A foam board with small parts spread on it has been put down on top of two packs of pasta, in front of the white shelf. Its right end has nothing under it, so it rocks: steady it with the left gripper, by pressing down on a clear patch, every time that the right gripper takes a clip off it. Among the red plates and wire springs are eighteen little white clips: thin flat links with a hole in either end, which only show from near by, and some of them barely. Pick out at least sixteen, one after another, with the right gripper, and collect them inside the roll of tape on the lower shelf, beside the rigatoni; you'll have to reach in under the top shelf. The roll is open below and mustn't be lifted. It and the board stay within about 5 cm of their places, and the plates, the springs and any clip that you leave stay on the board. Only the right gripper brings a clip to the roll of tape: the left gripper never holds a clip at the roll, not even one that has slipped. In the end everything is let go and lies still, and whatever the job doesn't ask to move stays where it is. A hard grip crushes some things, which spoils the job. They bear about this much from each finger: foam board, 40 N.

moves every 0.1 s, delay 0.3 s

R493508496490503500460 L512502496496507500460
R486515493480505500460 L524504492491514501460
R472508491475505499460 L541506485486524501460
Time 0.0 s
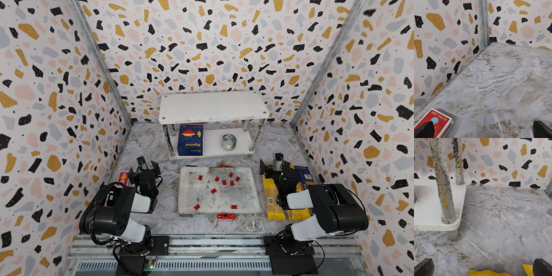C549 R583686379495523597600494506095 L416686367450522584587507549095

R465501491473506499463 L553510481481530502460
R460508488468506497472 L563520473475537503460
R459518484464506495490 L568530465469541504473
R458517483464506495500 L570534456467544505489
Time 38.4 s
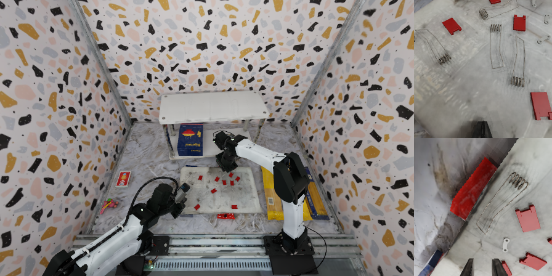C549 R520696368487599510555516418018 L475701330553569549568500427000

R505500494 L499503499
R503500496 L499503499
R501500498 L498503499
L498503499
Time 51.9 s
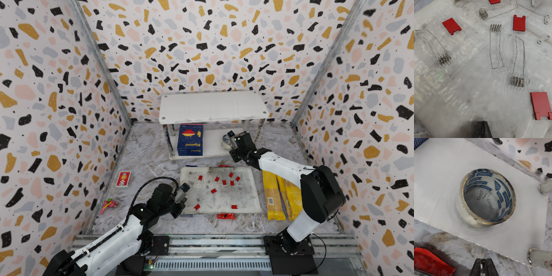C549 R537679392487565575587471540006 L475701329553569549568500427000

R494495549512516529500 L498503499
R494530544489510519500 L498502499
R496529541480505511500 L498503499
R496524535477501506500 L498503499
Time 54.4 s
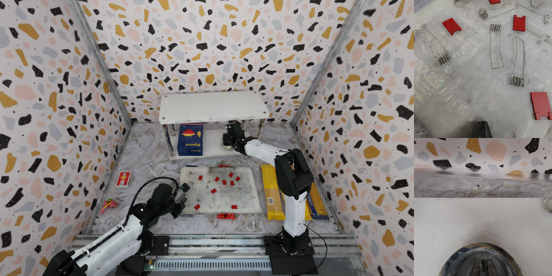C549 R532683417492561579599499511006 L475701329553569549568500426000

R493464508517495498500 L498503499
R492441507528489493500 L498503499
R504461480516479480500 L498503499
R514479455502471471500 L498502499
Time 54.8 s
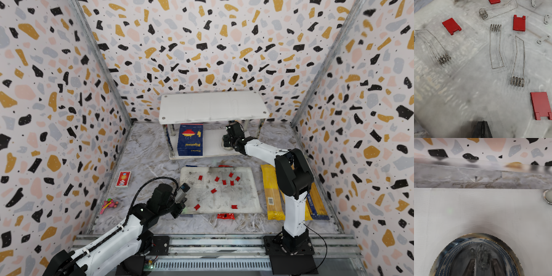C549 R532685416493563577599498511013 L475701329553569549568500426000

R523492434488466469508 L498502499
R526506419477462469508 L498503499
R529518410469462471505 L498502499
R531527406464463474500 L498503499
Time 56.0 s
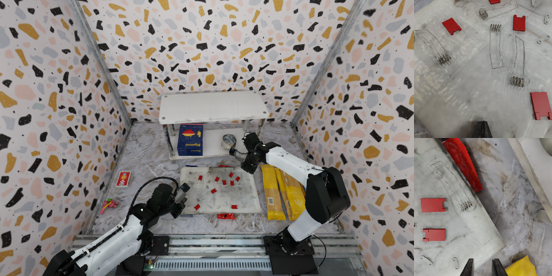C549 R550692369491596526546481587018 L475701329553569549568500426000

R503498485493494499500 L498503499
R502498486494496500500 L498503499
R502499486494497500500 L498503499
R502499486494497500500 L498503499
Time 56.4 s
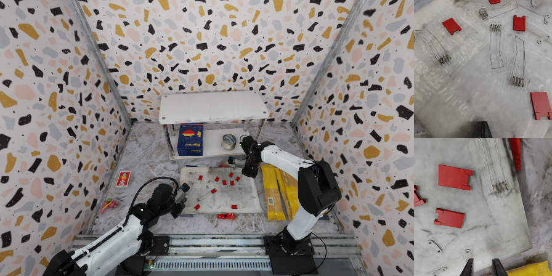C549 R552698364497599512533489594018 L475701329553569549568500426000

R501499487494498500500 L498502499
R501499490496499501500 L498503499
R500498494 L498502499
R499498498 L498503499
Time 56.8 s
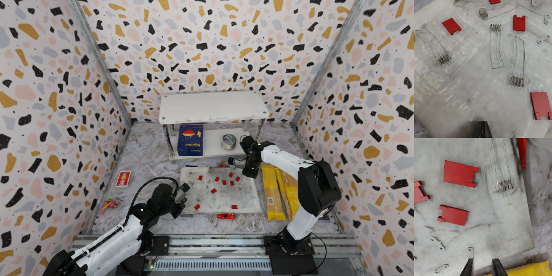C549 R552698363498599510531491595018 L475701329553569549568500426000

R500498500 L498503499
R500498501 L498502499
R500498501 L498502499
R500498501 L498503499
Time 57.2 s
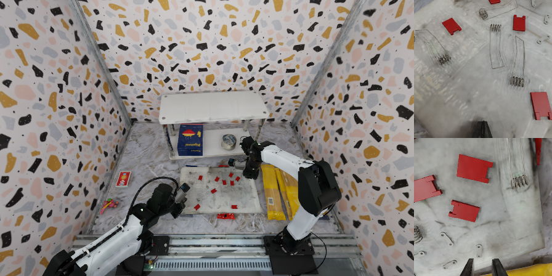C549 R552698361497600507531495595018 L475701329553569549568500426000

R500498501 L498503499
R501498501 L498502499
L498503499
L498502499
L498503499
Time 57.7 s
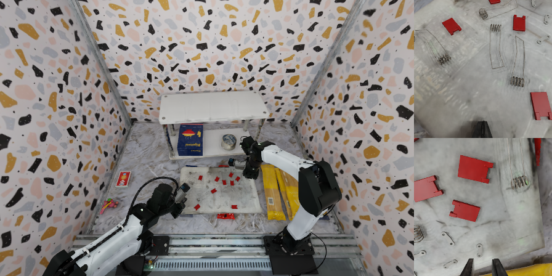C549 R552698361497600507531494595018 L475701329553569549568500426000

L498502499
R503511497496499498500 L498503499
R506521494493499496500 L498503499
R506529492490499495500 L498503499
R506536490488499494500 L498503499
R506535489488499494500 L498502499
R505529490490499495500 L498503499
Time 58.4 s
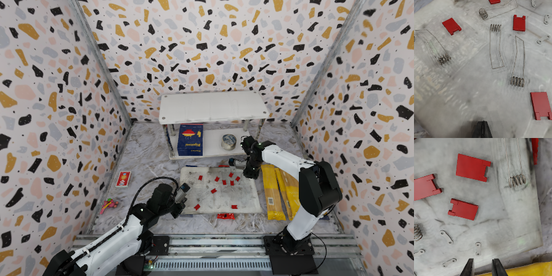C549 R553699361497600505531496595018 L475701329553569549568500426000

R504520493493499497487 L498503499
R503515494495499497487 L498502499
R502511494496499498494 L498503499
R502508495497499498500 L498503499
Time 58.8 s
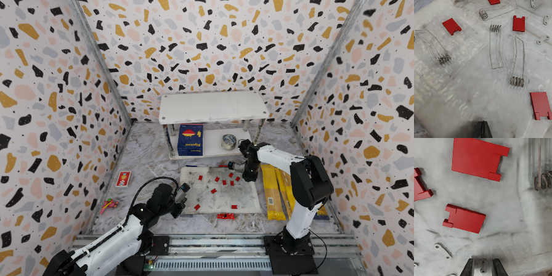C549 R554705359500600499531501595011 L475701329553569549568500426000

R497482507508501503500 L498503499
R493457519520503507500 L498503499
R483450538531515512505 L498503499
R475455552537527516500 L498502499
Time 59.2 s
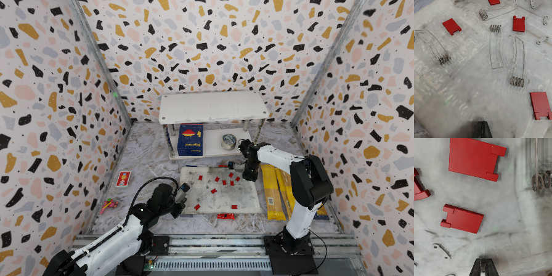C549 R554705360500600499531501595006 L475701329553569549568500426000

R469466560537533519500 L498503499
R464470563537534521500 L498503499
R462460562539533525500 L498502499
R462448562543532530500 L498503499
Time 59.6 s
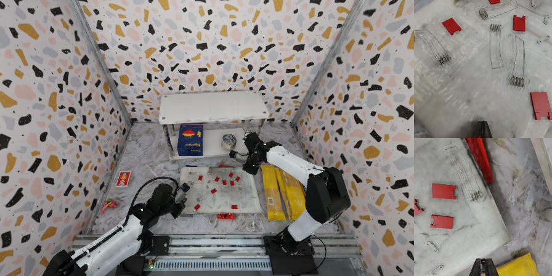C549 R549689371489594533549476584006 L475701329553569549568500426000

R469440555543531534500 L498503499
R474435549543531536500 L498503499
R481442546541530538500 L498503499
R486450545539529539500 L498502499
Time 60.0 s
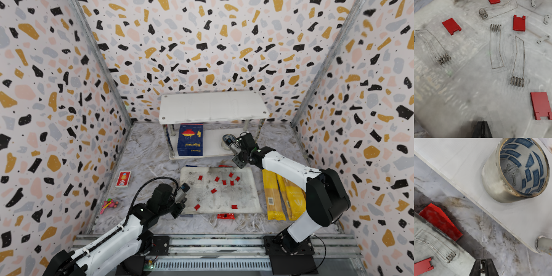C549 R539682383484578561572467561006 L475701329553569549568500426000

R493459551536528540500 L498503499
R496467558532526540500 L498503499
R498509554509520528500 L498502499
R498540548489513517500 L498503499
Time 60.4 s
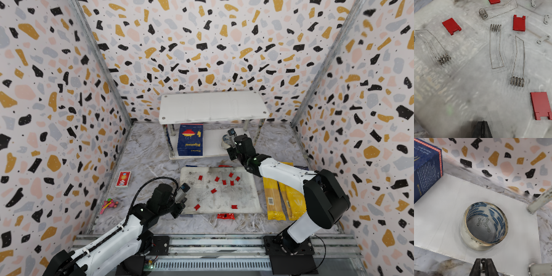C549 R533670395484546587593477530006 L475701329553569549568500426000

R499536544480507510500 L498503499
R497533537475502505500 L498503499
R497528518476500500500 L498502499
R497528503478498496500 L498502499
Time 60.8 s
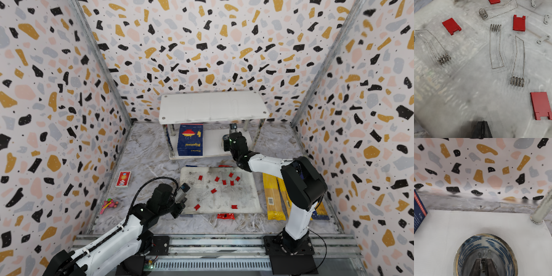C549 R531675411490539592599497512006 L475701329553569549568500426000

R499530493483499495500 L498503499
R499528494488499496500 L498503499
R498522498494500497500 L498503499
R497515502 L498502499
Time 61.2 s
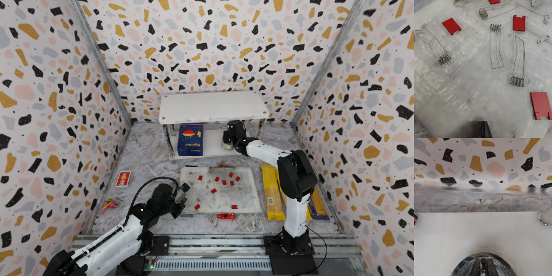C549 R531678417490557582599501512006 L475701329553569549568500426000

R496510505 L498502499
R496509505 L498503499
R497507505 L498503499
R499501505 L498502499
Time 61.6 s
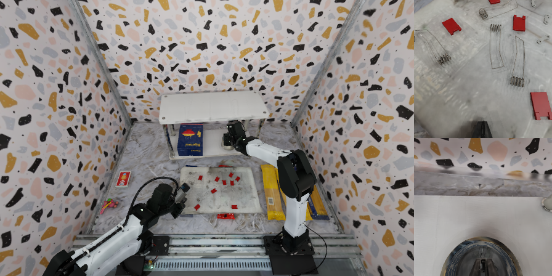C549 R532682416491562578599499512006 L475701329553569549568500426000

R499495505502502501500 L498502499
R499493504503502501500 L498503499
R500495503 L498503499
L498503499
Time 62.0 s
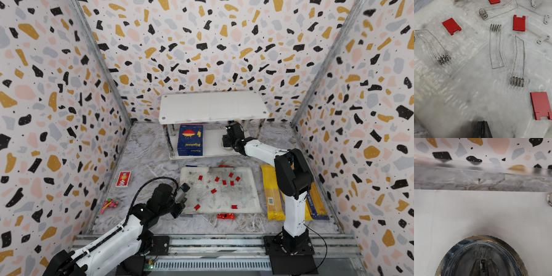C549 R531685416492563577599498512006 L475701329553569549568500426000

L498503499
R500503498 L498503499
R500503498 L498502499
R500503498 L498502499
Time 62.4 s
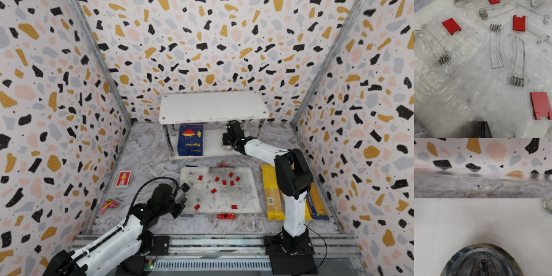C549 R531683417492561579599499510006 L475701329553569549568500426000

R500503498 L498502499
R500503498 L498503499
R500503498 L498503499
R500503498 L498503499
R500503498 L498502499
R500502499 L498503499
L498503499
L498502499
L498502499
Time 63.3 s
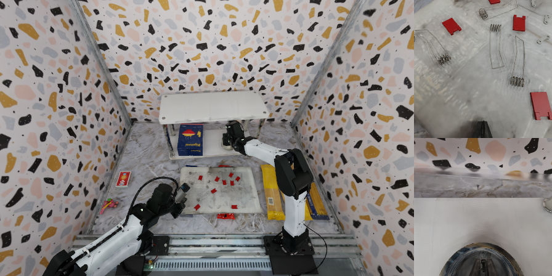C549 R531683417493561579599499510006 L475701329553569549568500426000

R505512490493499497500 L498503499
R510523481487499493500 L498502499
R505511491494500497514 L498503499
R497494504503499502506 L498502499
R493465508515505515500 L498502499
R492442506523510526500 L498503499
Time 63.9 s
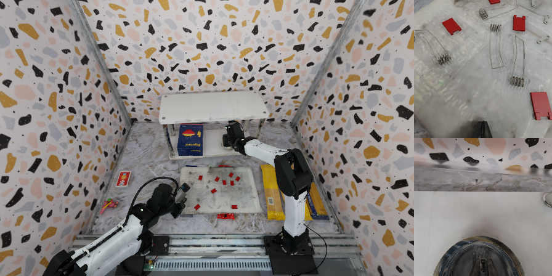C549 R532685415494565576599497510008 L475701329553569549568500426000

R502456481510517532500 L498502499
R510466461497522535500 L498502499
R522476443485528535507 L498503499
R531491430476531533507 L498503499
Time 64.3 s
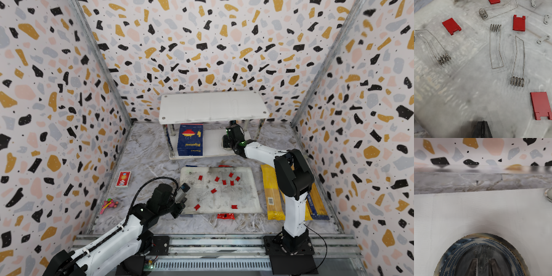C549 R532685414492560580600506505012 L475701329553569549568500426000

R534507421470534530500 L498502499
R533517415468535527500 L498502499
R529526414466536523500 L498503499
R526530413465537520500 L498502499
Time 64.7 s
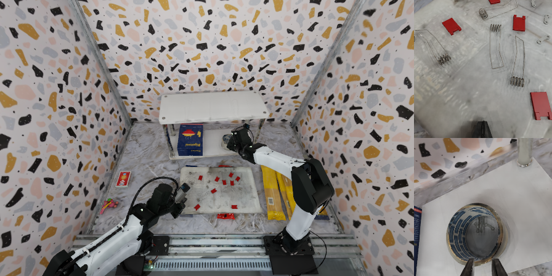C549 R538679399493566575590536477018 L475701329553569549568500426000

R522537416462538516500 L498503499
R519543417459539512500 L498503499
R514535428460539511500 L498502499
R511526438461538511500 L498503499
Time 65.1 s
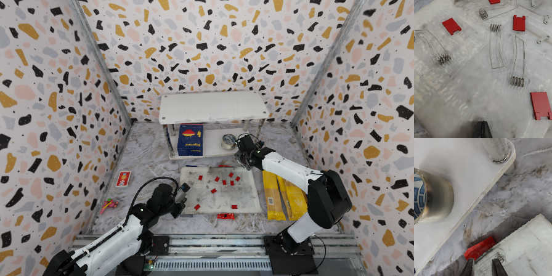C549 R545686376498584554566541438018 L475701329553569549568500426000

R506518457469532511500 L498503499
R501507475479526511500 L498503499
R501499487488518508500 L498503499
R500496491492510505500 L498503499
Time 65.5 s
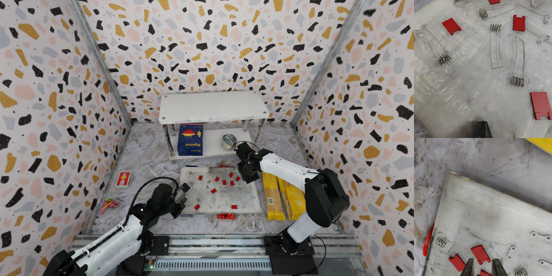C549 R548698356500598518531517407018 L475701329553569549568500426000

R501495492494505502500 L498502499
R502495493495503500500 L498503499
R504496493495502500500 L498503499
R504496493495501499500 L498502499
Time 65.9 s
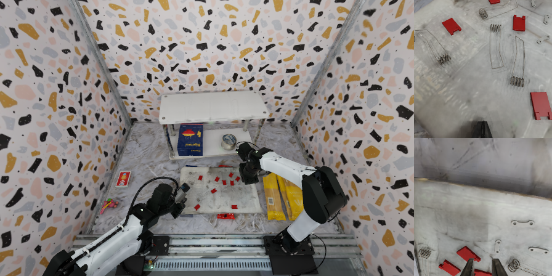C549 R547699355495599512518513402018 L475701329553569549568500426000

R504497494496501499500 L498503499
R503498495 L498503499
R503500497 L498503499
R502500498 L498502499
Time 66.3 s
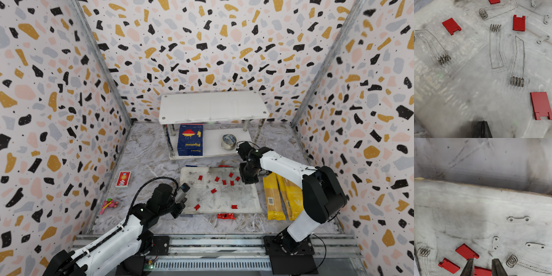C549 R547698354494599510516511402018 L475701329553569549568500426000

L498502499
L498503499
L498502499
L498502499
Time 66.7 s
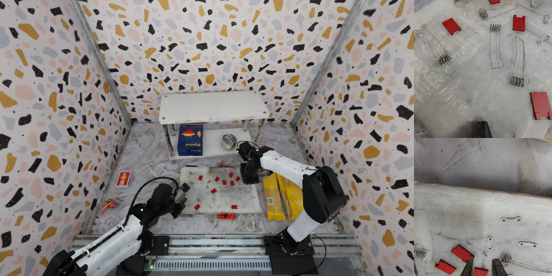C549 R548698353495600507515508402018 L475701329553569549568500426000

R501510499498499499500 L498502499
R502521496495498497500 L498503499
R503528494492498495500 L498502499
R504530492491498495500 L498503499
R504524493493498496500 L498503499
R503519494495498497500 L498502499
R503514494496499498487 L498503499
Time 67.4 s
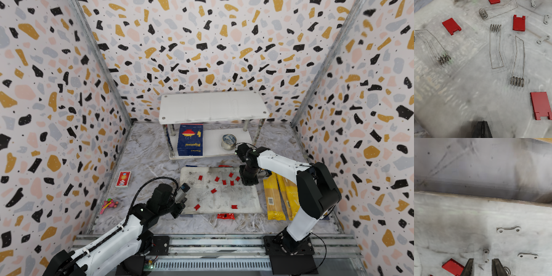C549 R549703352499600501516501401018 L475701329553569549568500426000

R503513494496499498487 L498503499
R503510493497499498494 L498503499
R503506492497498499500 L498503499
R500481504508496502500 L498503499
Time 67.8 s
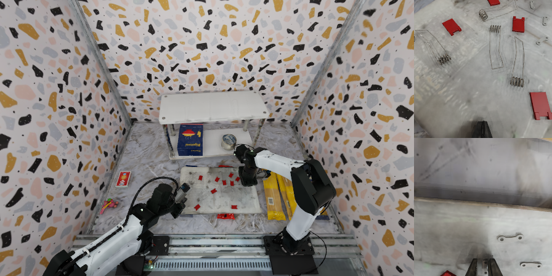C549 R549705352500600499516499401008 L475701329554569549568500426000

R497456515519494506500 L498503499
R501452531530483500505 L498503499
R506457545538472492500 L498502499
R510465558540468484500 L498502499
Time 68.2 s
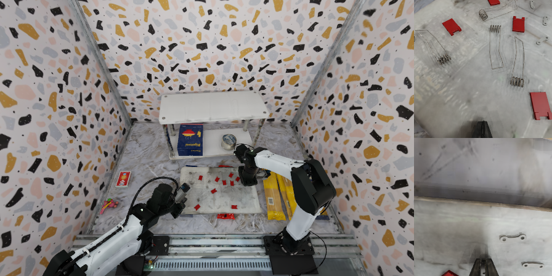C549 R548703353498600503517503401006 L475701329553569549568500426000

R512468566541468480500 L498503499
R505452574545470481500 L498503499
R499436578550471483500 L498502499
R489421575555473483500 L498502499
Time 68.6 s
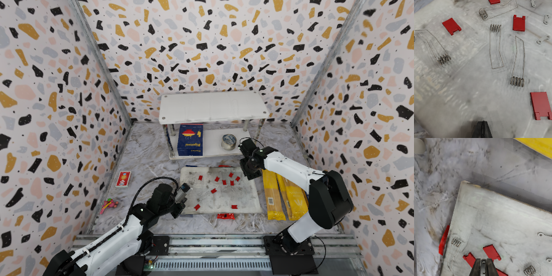C549 R549691367499593535542533416006 L475701329553569549568500426000

R480412570558475483500 L498503499
R471423564555477481500 L498502499
R466435561553479479500 L498502499
R461460558545478474500 L498502499
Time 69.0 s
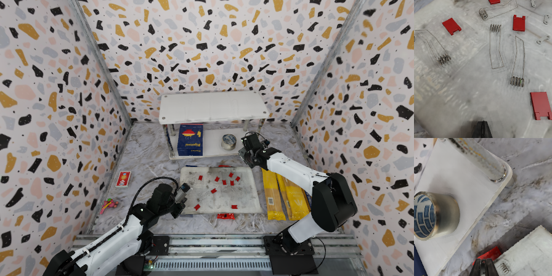C549 R548679384496574567566552445006 L475701329553569549568500426000

R460483556538477470500 L498502499
R468514548518476465500 L498502499
R472529542502476462500 L498503499
R476515538496481467500 L498502499
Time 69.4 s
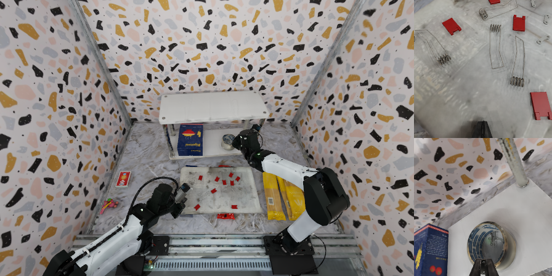C549 R539669402489543589585551486006 L475701329553569549568500426000

R483507533493485472500 L498503499
R495510514489491477500 L498503499
R504518498486495479500 L498503499
R507520491488497485500 L498503499
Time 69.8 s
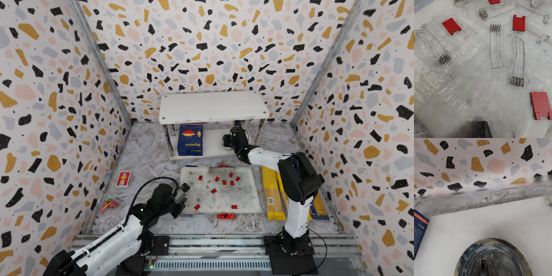C549 R529679417485549586598516508006 L475701329553569549568500426000

R506515493492499490500 L498503499
R502508498497499495500 L498502499
R500500502 L498502499
R498495505503500499500 L498502499
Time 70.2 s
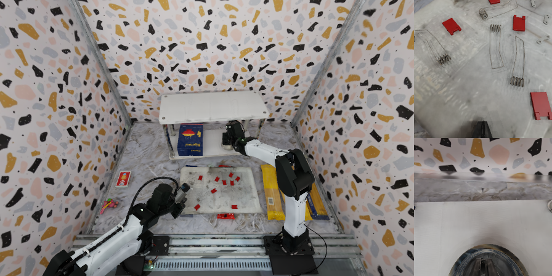C549 R530682417490561579599503511006 L475701329553569549568500426000

R498494506504500499500 L498503499
R498494506504500500500 L498502499
R498495504504500500500 L498502499
R498495504503500501500 L498502499
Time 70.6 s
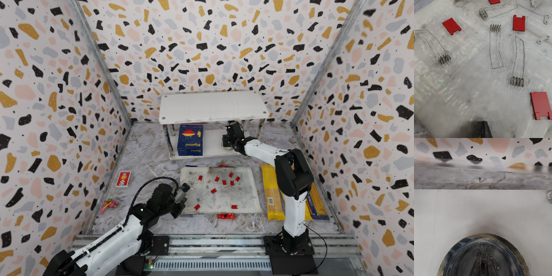C549 R531685415492564576599500511006 L475701329553569549568500426000

R498497503 L498503499
R499499502 L498503499
L498502499
L498502499
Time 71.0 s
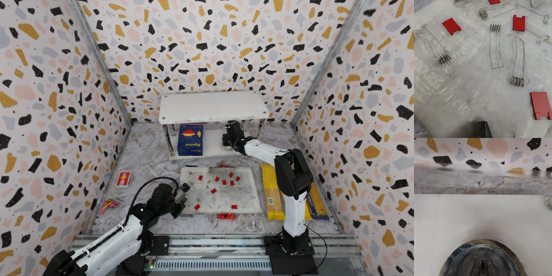C549 R531684417492562578599499511006 L475701329553569549568500426000

L498502499
L498502499
R505511490494500497500 L498502499
R510522482488500493500 L498502499
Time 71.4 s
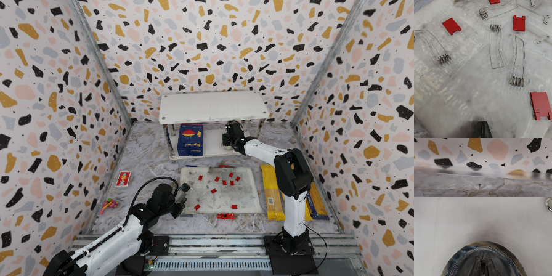C549 R531683417492562578599499511006 L475701329553569549568500426000

R505511491494500497514 L498502499
R499496502502500501506 L498502499
R495464508518500505500 L498503499
R493437510530501508500 L498502499
R500447486527499505500 L498503499
R502455463522497503500 L498502499
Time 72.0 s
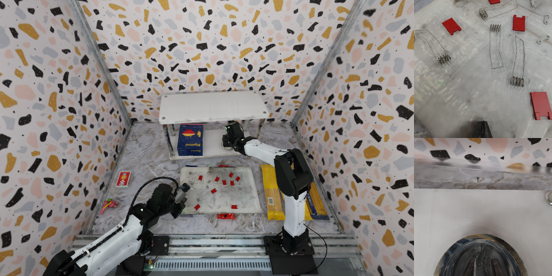C549 R531684417492562578599498511012 L475701329553569549568500426000

R502474438508492499507 L498502499
R501491425497488497507 L498502499
R502509415481485494500 L498502499
R504525407468483491500 L498503499
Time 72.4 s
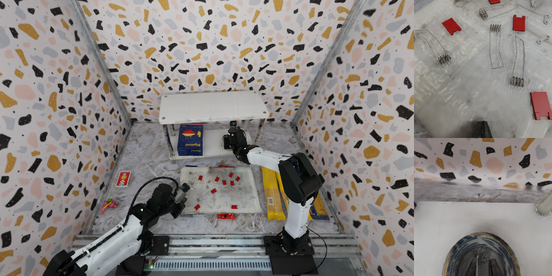C549 R532679410490549587599497513013 L475701329553569549568500426000

R503530406459482489500 L498502499
R504534404453481488500 L498502499
R506543403448482487500 L498503499
R507545404446484486500 L498503499
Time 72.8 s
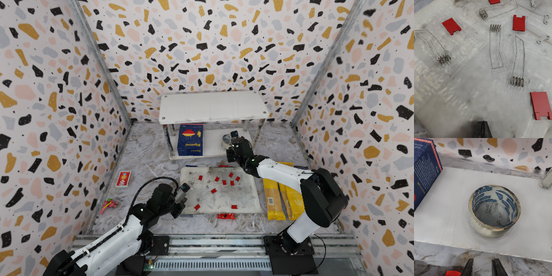C549 R532678387482560578596495527018 L475701329553569549568500426000

R508541410450486486500 L498502499
R508539416453487486500 L498502499
R506529435465491489500 L498503499
R503518455476494494500 L498502499
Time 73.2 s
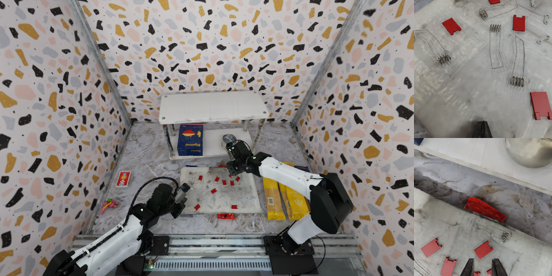C549 R531688365480589542590499544018 L475701329553569549568500426000

R502507471486497497500 L498502499
R503501480491498499500 L498502499
R503499485493499499500 L498502499
R503499486494499499500 L498502499
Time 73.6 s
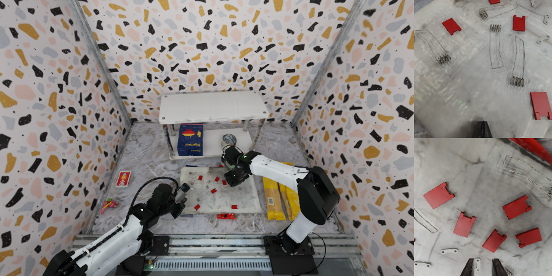C549 R531697350488598513586504551018 L475701329553569549568500426000

R503499487494499499500 L498502499
R504499486494499499500 L498503499
R503499488495499499500 L498502499
R502499492497499499500 L498502499
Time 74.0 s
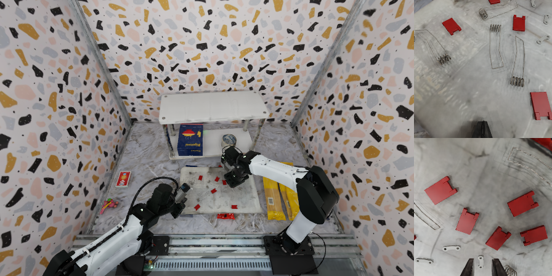C549 R531697349488599510586505552018 L475701329553569549568500426000

R501498496 L498502499
R500498499 L498502499
R500498500 L498502499
L498502499
